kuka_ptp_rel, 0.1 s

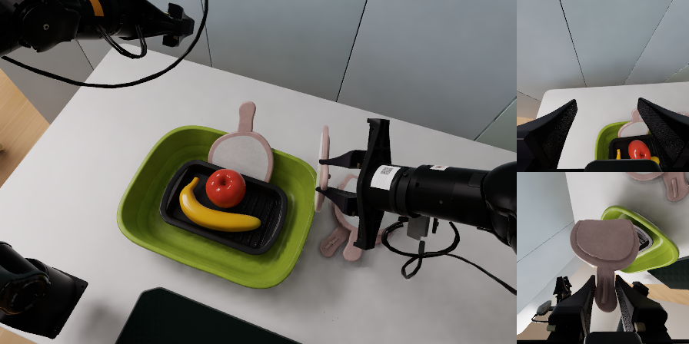R joints 18 82 -53 56 49 46, 277 -70 255, 24 75 -62, -79 -21 -57, 32. L joints -11 78 -63 16 28 -21, 416 253 326, 77 -10 -63, -7 -99 7, 94. Camera 24 -58 700, 44 17 -88, 35 -94 0

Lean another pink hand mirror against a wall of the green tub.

R: PTP_REL {A1 -0.54, A2 1.52, A3 0.10, A4 1.69, A5 1.37, A6 1.09}
R: GRIP(0.0)
L: GRIP(93.7)
